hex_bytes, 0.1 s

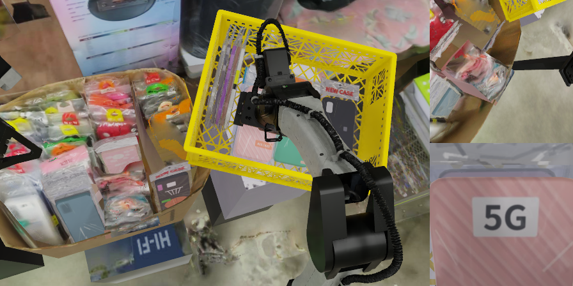R 170 893 344, -1 97 25, 98 6 -20, 75. L -247 676 212, 67 74 5, 65 -55 -52, 93. Camera 928, 8 95 30, 100 -8 0

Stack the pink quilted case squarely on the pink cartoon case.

80A7F980480480B80050580080080080080080000A
